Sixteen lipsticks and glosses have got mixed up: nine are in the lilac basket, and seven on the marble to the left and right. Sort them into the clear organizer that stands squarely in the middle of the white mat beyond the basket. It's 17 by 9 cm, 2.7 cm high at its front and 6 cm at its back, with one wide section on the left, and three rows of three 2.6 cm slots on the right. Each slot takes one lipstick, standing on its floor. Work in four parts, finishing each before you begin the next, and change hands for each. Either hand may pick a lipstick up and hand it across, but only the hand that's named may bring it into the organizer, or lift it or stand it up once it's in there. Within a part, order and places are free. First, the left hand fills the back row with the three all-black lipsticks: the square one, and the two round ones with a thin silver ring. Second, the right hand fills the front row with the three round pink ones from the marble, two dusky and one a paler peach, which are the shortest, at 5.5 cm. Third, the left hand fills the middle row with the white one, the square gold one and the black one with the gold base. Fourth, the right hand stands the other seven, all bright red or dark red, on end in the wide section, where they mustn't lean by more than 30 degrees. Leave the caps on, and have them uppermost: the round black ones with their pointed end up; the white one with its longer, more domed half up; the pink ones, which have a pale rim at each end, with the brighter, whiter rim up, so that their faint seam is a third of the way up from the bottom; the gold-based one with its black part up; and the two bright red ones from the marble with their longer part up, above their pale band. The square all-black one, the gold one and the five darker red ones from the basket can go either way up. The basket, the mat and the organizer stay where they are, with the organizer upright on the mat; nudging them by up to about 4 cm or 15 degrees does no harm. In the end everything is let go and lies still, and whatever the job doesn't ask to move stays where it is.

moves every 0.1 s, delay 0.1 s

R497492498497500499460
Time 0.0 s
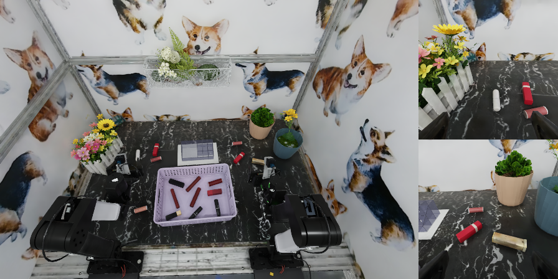C550 R554691379487521597599506512093 L401684380480513597598510519093

R495485496493500498460
R486477490488500497460
R479478485483501495476
R473497476474502494485
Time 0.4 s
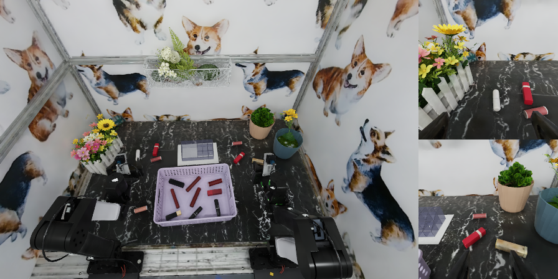C550 R550681378485520597599505514038 L401684380480513597598510519093

R475514470467504493500
R487525474469506493500
R490524472471507492500
R488519469472507491500
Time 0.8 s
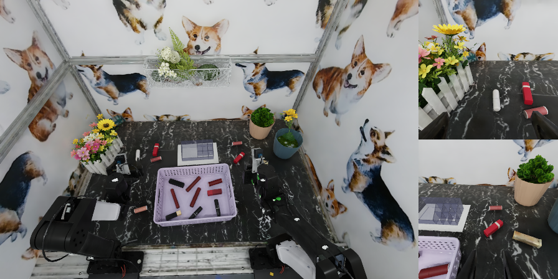C550 R538676373482536591598504518030 L401684380480513597598510519093

R489510474479506493500
R487506474480506493500
R487510472478507492500
R488509475481506493500
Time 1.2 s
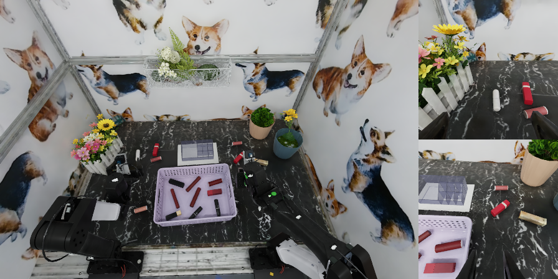C550 R530678365486558580599501517030 L401684380480513597598510519093

R486507474482506493500
R487509472481507492500
R489507476483506492500
R487508475483506492500
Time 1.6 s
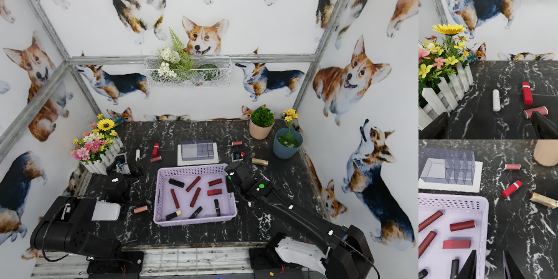C550 R521680358489573568598499518030 L401684380480513597598510519093

R488511472482507492500
R490509476485506492500
R488513475484505492500
R488516474482505492500
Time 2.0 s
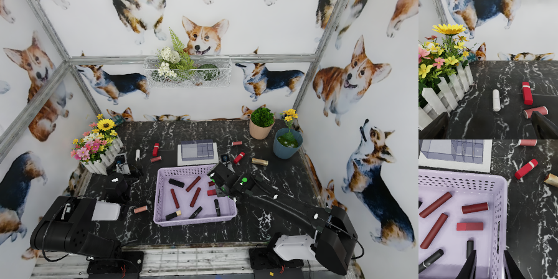C550 R513683351494583555599496516030 L401684380480513597598510519093

R489514478484504493500
R488521477483503493500
R491523478483503493500
R490522479484502494500
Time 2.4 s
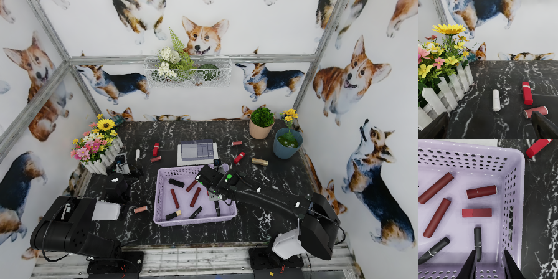C550 R508688346500590543599493515030 L401684380480513597598510519093

R493522483485502495500
R497518486487501496500
R499516489489501496500
R500514491490501496500
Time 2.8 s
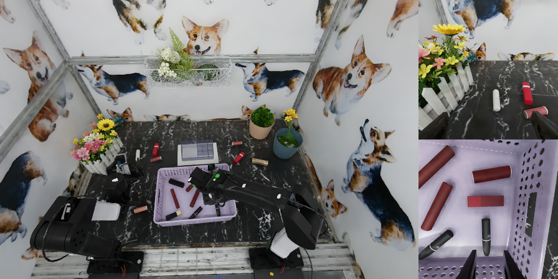C550 R503696342504596529598491516030 L401684380480513597598510519093

R502509493492501496500
R503507494493501496500
R504506495494501496500
R505507496494501496500
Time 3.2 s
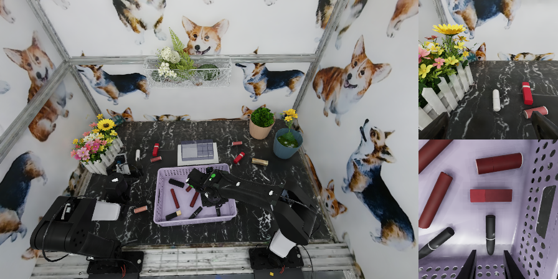C550 R502700340504597523598491517030 L401684380480513597598510519093

R506508496494501495500
R506509496494500496500
R505506497495500496500
R505503497496500497500
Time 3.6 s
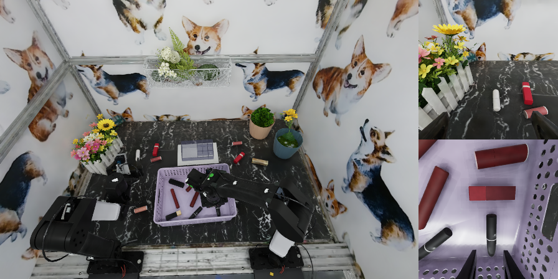C550 R502703340506598519598491516030 L401684380480513597598510519093

R505501498497500497500
R505500498497500497500
R505500498498500497500
R505500498498500497500
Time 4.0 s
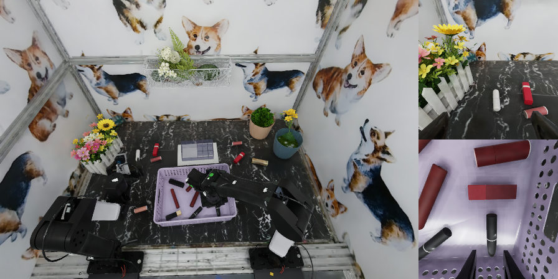C550 R502703340506598518598491516030 L401684380480513597598510519093

R505499498498500497500
R504499498498500497500
R503500498
R503500498
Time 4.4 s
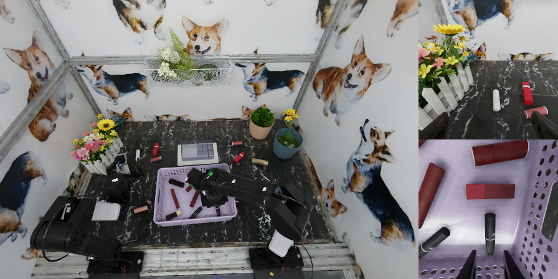C550 R503703340508598517598490516030 L401684380480513597598510519093

R502501499
hold
hold
hold
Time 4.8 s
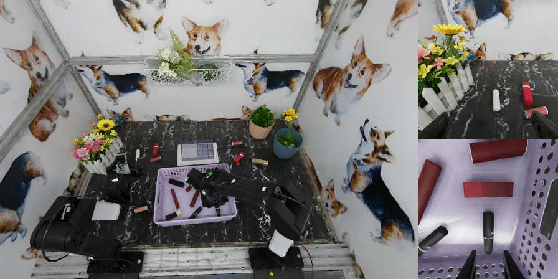C550 R503703339509598516598488516030 L401684380480513597598510519093

R501504501
R501508501
R502515502
R503521502
R503524502
R501522503
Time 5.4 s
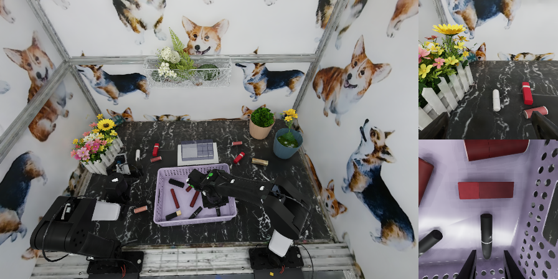C550 R505707340510598515598487516030 L401684380480513597598510519093

R498516503
R497514504
R497513503
R499513502
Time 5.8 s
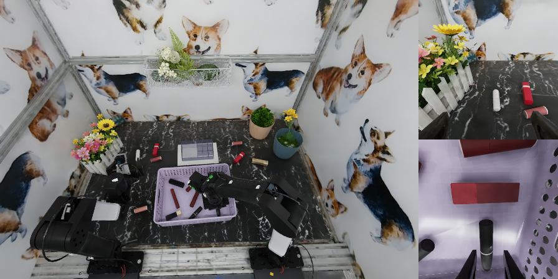C550 R505711340510598515598488516030 L401684380480513597598510519093

R500512502
R500512502
R499511502
R500511501501500500500
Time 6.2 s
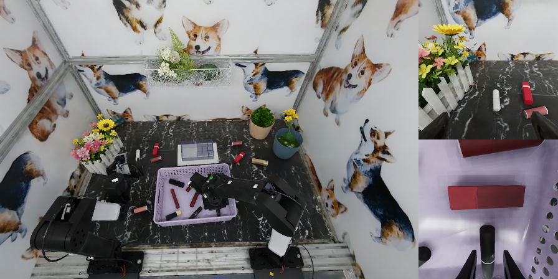C550 R505714341509598515598488516030 L401684380480513597598510519093

R500509501
R500507501
R500506501
R501505500
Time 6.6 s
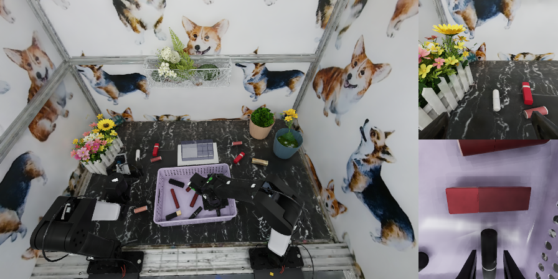C550 R505716341509598515598488516030 L401684380480513597598510519093

R501504500
R502504500
R501504500
R501503500
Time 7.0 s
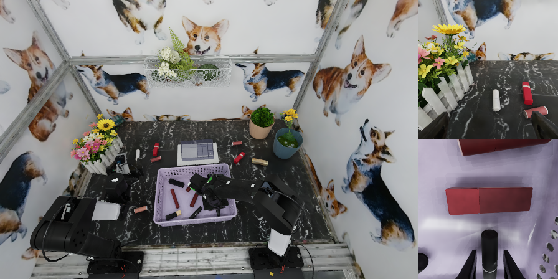C550 R505716341509598515598488516030 L401684380480513597598510519093

hold
hold
R501501501501500499480
R501500500501500499480
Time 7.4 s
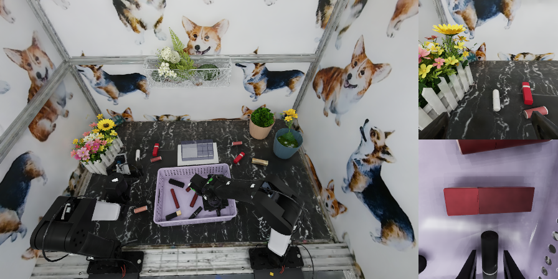C550 R505717341509598516598488516030 L401684380480513597598510519093

R501500500500500499490
R501500500500500499493
R501500500500500499493
R501500500500500499493
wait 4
R501497500 L507498499501501500460
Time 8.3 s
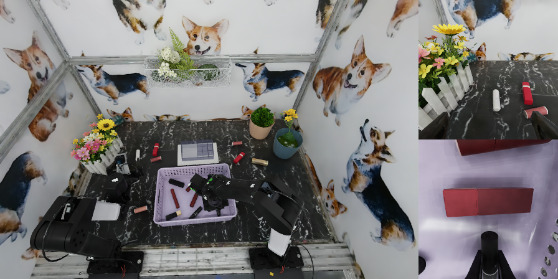C550 R505717341509598516598488516017 L401684380480513597598510519093

R500493499 L514497498501503500460
R500484498 L523494496502504499467
R498476498 L529491494503505499487
R492466504497505507490 L533489492504506498493
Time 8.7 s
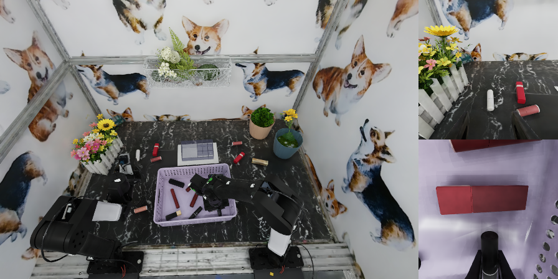C550 R506716341512598515598486516017 L407683380484512598598510515045

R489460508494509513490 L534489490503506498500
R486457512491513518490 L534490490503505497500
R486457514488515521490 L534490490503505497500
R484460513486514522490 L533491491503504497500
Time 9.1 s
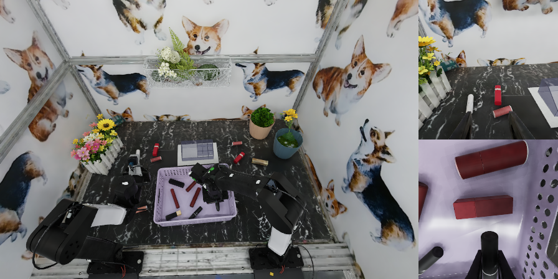C550 R504707346506599510599494508017 L420680378494508599600507505041

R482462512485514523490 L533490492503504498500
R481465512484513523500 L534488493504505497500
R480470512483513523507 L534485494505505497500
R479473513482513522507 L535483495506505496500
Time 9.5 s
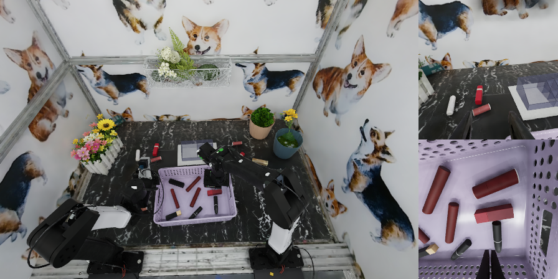C550 R501697354487599501599513491004 L433678375504507600600506496041

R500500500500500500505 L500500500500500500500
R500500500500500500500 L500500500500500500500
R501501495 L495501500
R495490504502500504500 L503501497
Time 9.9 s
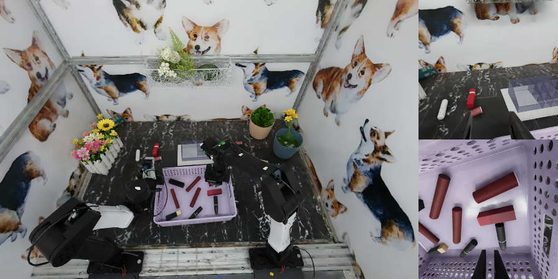C550 R501697356484599495598515484009 L437677374506505600600506494041

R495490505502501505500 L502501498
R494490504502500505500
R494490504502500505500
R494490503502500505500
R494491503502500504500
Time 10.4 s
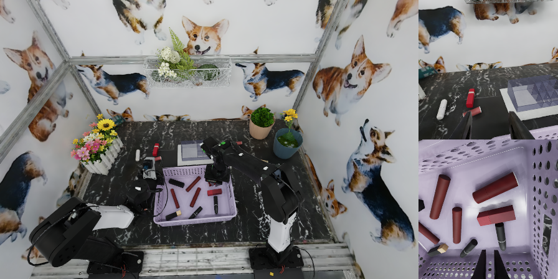C550 R501697356484599495598515484009 L438677374506505600600506493041

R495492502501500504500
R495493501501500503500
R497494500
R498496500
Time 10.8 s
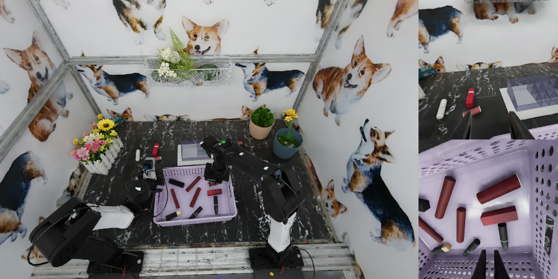C550 R500696357482598496597517484009 L438677374507505600600506493041

R499497500
R499498500
hold
hold
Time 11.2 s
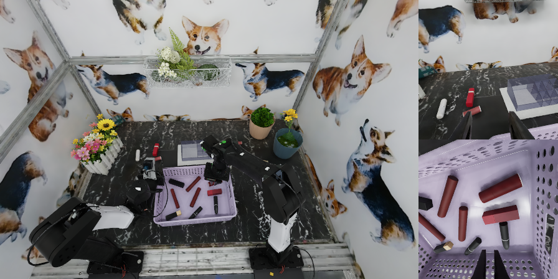C550 R500695357481598496597518484009 L438677374507505600600506493041

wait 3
R500503495501498497520
R500506489502495493520
R501511482502493488511
R504515477503491485500
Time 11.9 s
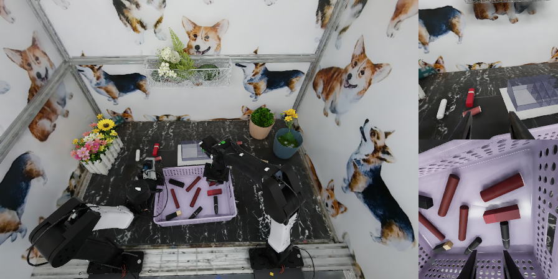C550 R499695356483598497598517487028 L438677374507505600600506493041

R509516480502494485500
R513516482501495485500
R514514486501496485500
R514514486501496486500
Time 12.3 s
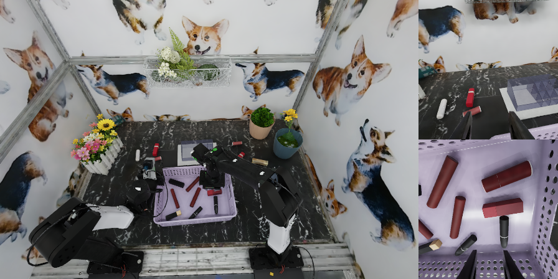C550 R497697351492600499600508496029 L438677374507505600600506493041

R514515485500497486500
R514514488499498488500
R514513489499498488500
R514514488499498488500
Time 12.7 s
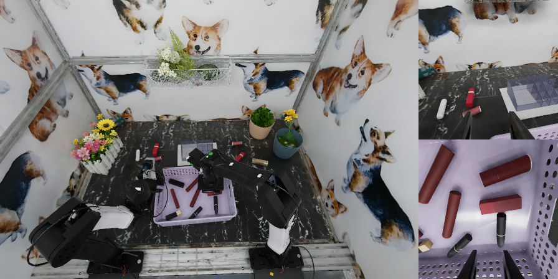C550 R498698348498600502600502500029 L438677374507505600600506493041

R514515486499498487500
R514516487498498487500
R513514490498499489500
R514513493498500490500
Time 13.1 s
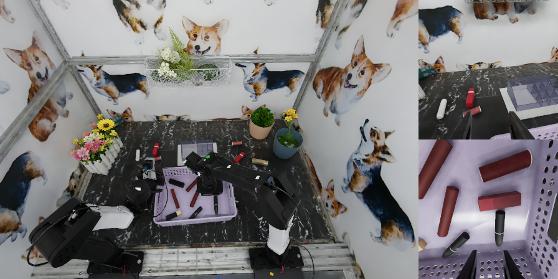C550 R498699346502600504600498502029 L438677374507505600600506493041

R514514493497500491500
R513513493497500491500
R513514493497500491500
R511512494497500492500
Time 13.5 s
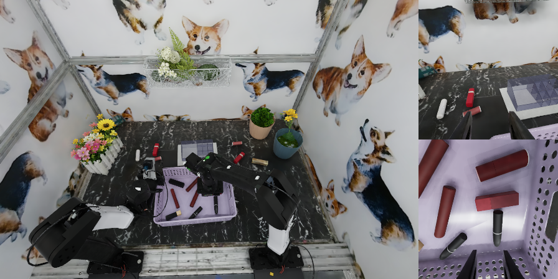C550 R499700346505600504600495502029 L438677374507505600600506493041

R508509496498500495500
R504504498
hold
hold
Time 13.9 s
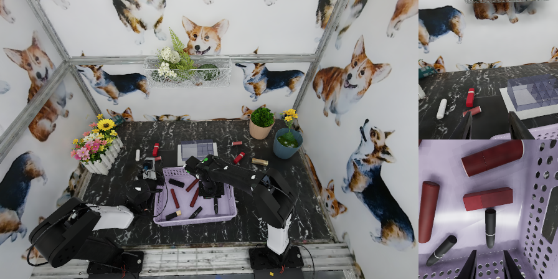C550 R501702344511599501599489502029 L438677374507505600600506493041

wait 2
R499503501
R499507501
R499514502
R498520503
R496522505
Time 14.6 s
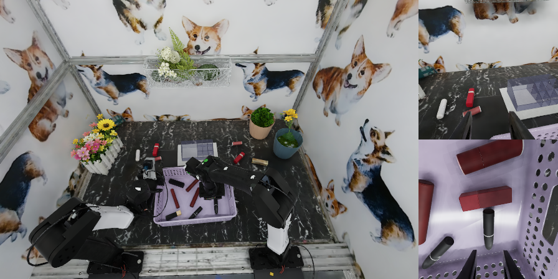C550 R502704344512599501599488502029 L438677374507505600600506493041

R495521506
R494514507502501503500
R494512507502501503500
R495511506502501503500
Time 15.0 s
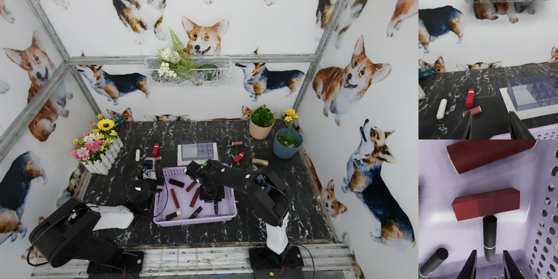C550 R502710343513599500599487502029 L438677374507505600600506493041

R496511505502501502500
R497512505
R496511506
R496508505
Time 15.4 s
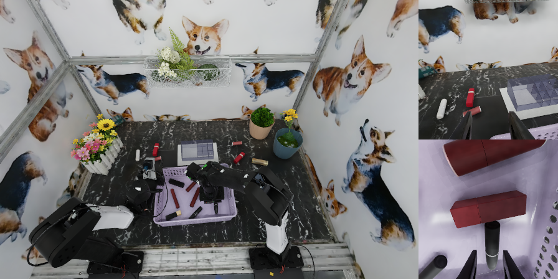C550 R502713344512599500599488502029 L438677374507505600600506493041

R497507505
R497507505
R497507505
R498506504
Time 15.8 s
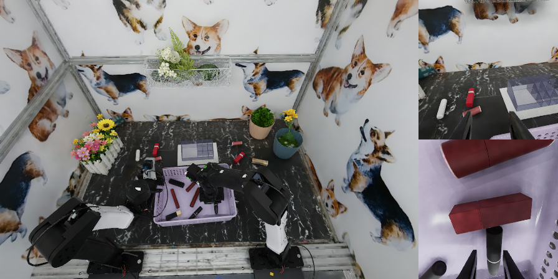C550 R502715344512599501599488502029 L438677374507505600600506493041

R498504504
R498503504
R497502505
R497502505
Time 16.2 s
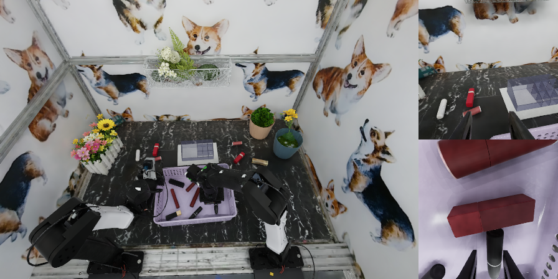C550 R502716344512599501599488502029 L438677374507505600600506493041

R498502504
R498501503
hold
hold
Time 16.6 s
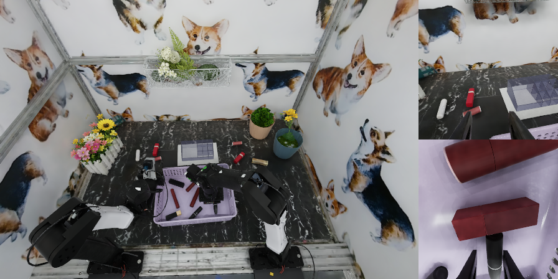C550 R501716344511599502599489502029 L438677374507505600600506493041

hold
R500500500500500500480
R500499500500500500480
R500500500500500500490
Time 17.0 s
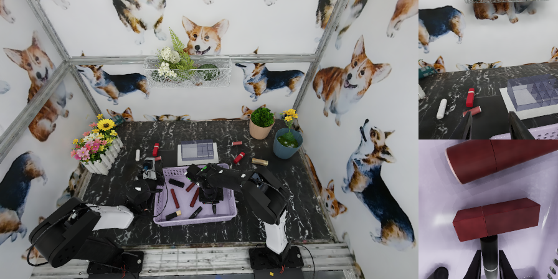C550 R501716345511599502599489502018 L438677374507505600600506493041

R500499500500500500493
R500499500500500500493
R500500500500500500493
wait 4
R500496500 L504499499
R500492500 L507498498501501500500
R500484500 L512496498501502499500
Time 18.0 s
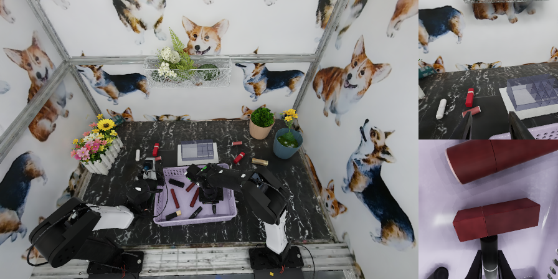C550 R501716345511599502599489502017 L438677374507505600600506493041

R499475500 L514494498502502499500
R497467505497503506490 L518492499502503498500
R495461509494507511490 L520490500503503498500
R494459512491510516490 L521488501503502498500
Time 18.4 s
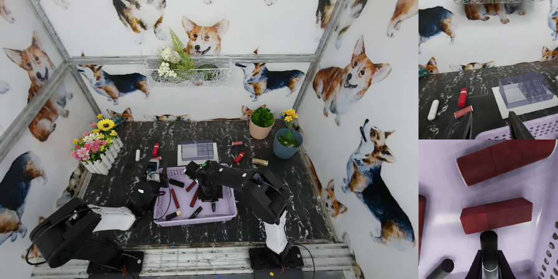C550 R500712346510600500600490500017 L444677372512505599599505487041

R492458511488511519490 L521489501503502498500
R489460509487510520490 L521490501503502498500
R487462508486509521490 L521491501503502498500
R485465508485509521490 L521490501504502498500
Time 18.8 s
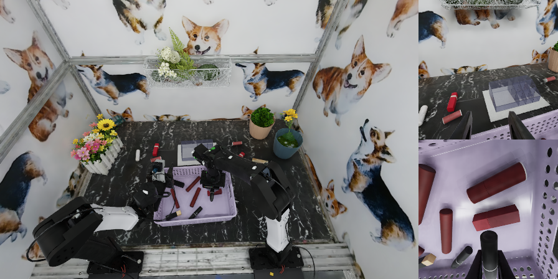C550 R499702354493599492599506485017 L451675370517503598598504483041

R485469509484509521490 L521488501504502497500
R484474510483509521490 L521487501504502497500
R484476510483509521490 L522486501504502497500
R483475511484509522490 L522487500504502497500
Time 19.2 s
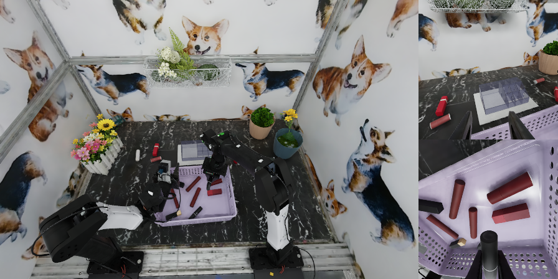C550 R497694361473595484593522472017 L458673369522501598598503478041

R481473512484509522490 L522488500504502498500
R481473514484510523490 L522489500504502498500
R480473516484510523490 L522489501504502498500
R481473516484511523490 L522489501504502498500
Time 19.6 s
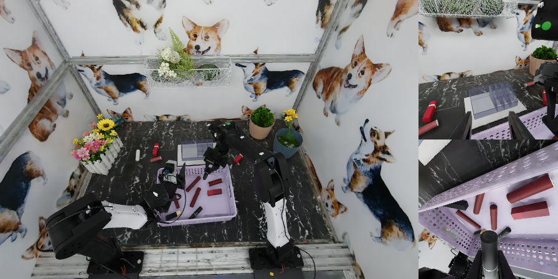C550 R493688369454586478584534458017 L465671368526498597597502474041

R480471517484511523490 L522488500504503498500
R480471516484511523490 L522488500504503499500
R481471514485510522490 L520489500504502499500
R484475510487508519490 L517491501504501499500
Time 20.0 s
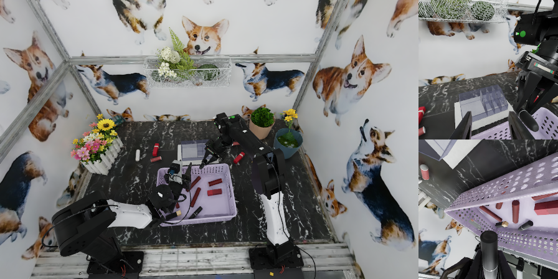C550 R490684377437573475571542444017 L472668367530496595595500470041

R485476507489507517490 L514493502503501499500
R487477506491506515490 L511494502
R488479506492505514490 L510493502
R489481508494504513490 L510494502503500500500
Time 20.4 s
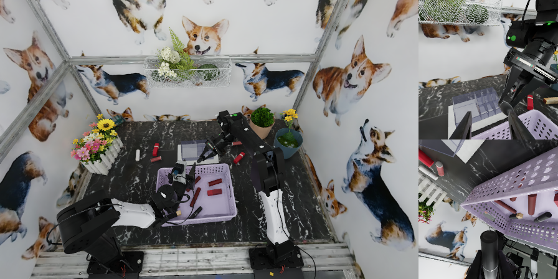C550 R487680379427564474562544435017 L476667367532494595595500468041

R490484507496503512490 L508495503
R491485506496502511490 L507496503
R491484506496502511490 L507495502502500500500
R491483507496503511490 L509494502
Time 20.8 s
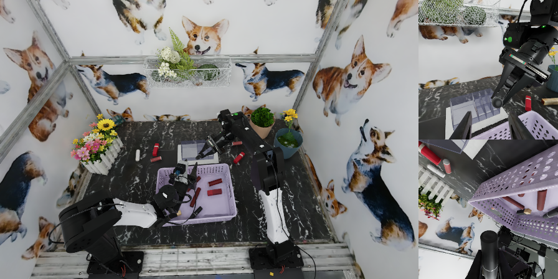C550 R486678381423558474557544431017 L477667366532493594595500468041

R492484506497503510490 L508496502502501500500
R493486504498502509490 L506497503
R494487502499501508490 L504498503
R495488501499500508490 L504498503
